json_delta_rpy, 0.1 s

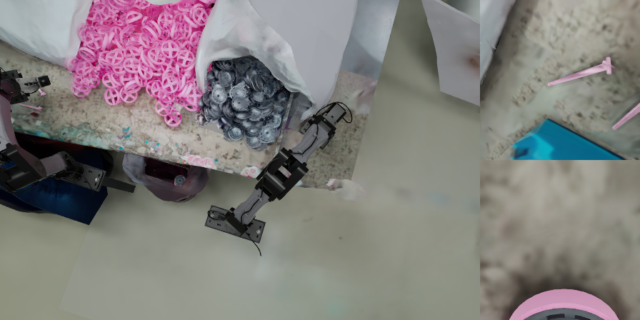R 409 -496 14, 18 -8 -98, -37 -93 0, 63. L 227 527 157, 37 32 -88, -76 -45 -48, 28. Camera 17 -303 1351, 16 3 -99, 30 -95 1

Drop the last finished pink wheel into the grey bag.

{"right": {"position": {"x": -3.8, "y": 3.6, "z": 14.5}, "rotation": {"roll": -0.1, "pitch": -0.1, "yaw": 0.0}, "grip": 0.58}}
